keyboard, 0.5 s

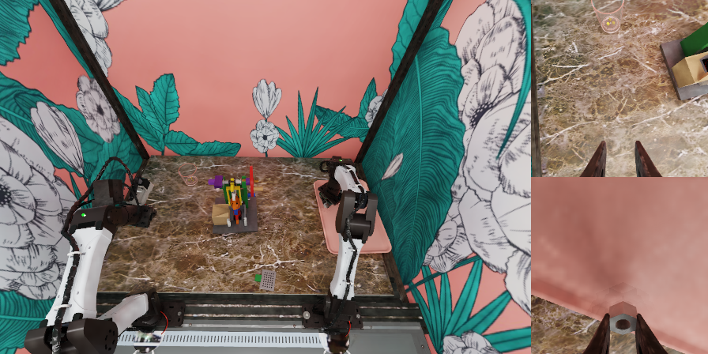R 293 870 551, 0 100 -3, 58 -2 -82, 22. L -382 688 394, 10 82 56, 98 1 -19, 28. Camera 910, 1 78 63, 100 -2 0

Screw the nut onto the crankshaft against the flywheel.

R> a4 f3 w1 i1 q1 j1 x22 L> d5 r3 s1 x1
